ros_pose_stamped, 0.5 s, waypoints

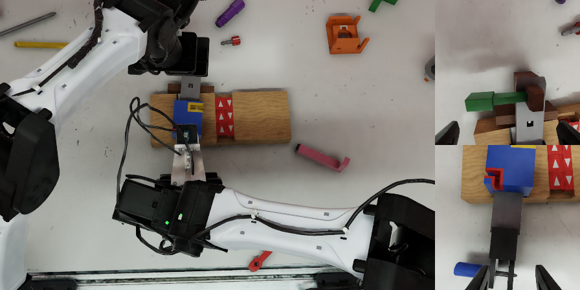R 185 12 71, 51 1 -86, 2 -100 0, 46. L 402 38 80, 21 -12 -97, -9 -99 11, 91. Camera 0 0 854, 31 -5 -95, -3 -100 4
right_pose: {position: {x: 0.1845, y: 0.0124, z: 0.0707}, orientation: {x: -0.965, y: -0.009, z: -0.263, w: 0.000}}
right_gripper: {position: 0.0459}
left_pose: {position: {x: 0.4023, y: 0.0379, z: 0.0795}, orientation: {x: 0.992, y: -0.041, z: 0.109, w: 0.058}}
left_gripper: {position: 0.0913}

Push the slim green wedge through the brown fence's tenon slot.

right_pose: {position: {x: 0.1845, y: 0.0125, z: 0.0709}, orientation: {x: -0.965, y: -0.009, z: -0.263, w: 0.001}}
right_gripper: {position: 0.0457}
left_pose: {position: {x: 0.4106, y: 0.0375, z: 0.0834}, orientation: {x: 0.990, y: -0.033, z: 0.128, w: 0.057}}
left_gripper: {position: 0.0916}
